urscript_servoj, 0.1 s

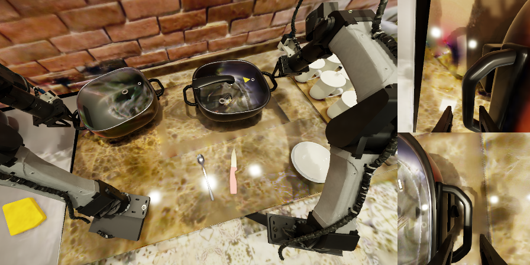R joints 4 139 140 -69 -11 -10, 548 -235 151, 36 23 -91, 31 -94 -11, 34. L joints 48 111 95 -74 6 8, 258 573 124, 8 -6 -99, 64 -77 10, 33. Camera 57 -1 567, 43 11 -90, 14 -99 -6
servoj([0.0724, 2.4204, 2.4501, -1.2099, -0.2000, -0.1793]) # right
rq_move(162) # right
servoj([0.8418, 1.9410, 1.6581, -1.2845, 0.1008, 0.1478]) # left
rq_move(165) # left

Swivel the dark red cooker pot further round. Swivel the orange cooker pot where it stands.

servoj([0.0807, 2.4465, 2.4131, -1.1374, -0.1890, -0.1578]) # right
rq_move(163) # right
servoj([0.8332, 1.9068, 1.6035, -1.2085, 0.0996, 0.1413]) # left
rq_move(163) # left
